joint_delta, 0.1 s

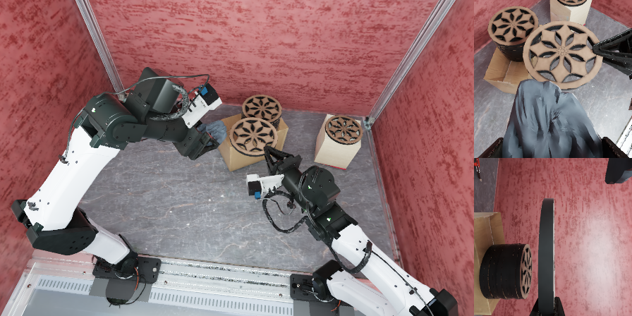R joints 38 51 37 14 -1 -89, 274 -89 316, 78 63 0, 1 0 100, 9. L joints -40 84 119 -79 8 7, 244 70 399, 47 -55 -69, -76 -65 0, 74. Camera -159 -31 904, 56 3 -83, 10 -99 3

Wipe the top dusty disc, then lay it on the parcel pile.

R518499517486515496491 L500500500500500500459
